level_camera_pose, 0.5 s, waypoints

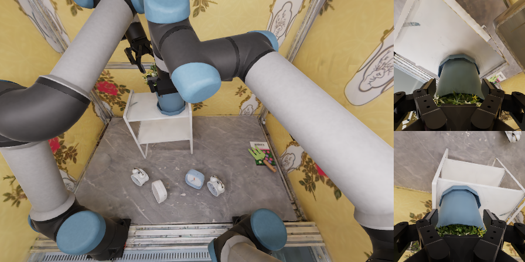R -86 307 440, -13 90 42, -96 0 -28, 69. L -195 308 618, 33 90 -30, 67 0 74, 70. Camera 799, 0 76 65, 100 -1 0
R479577360487590542404500472069 L451577404533590470567500574070

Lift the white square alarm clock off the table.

R463621347486599508412492454069
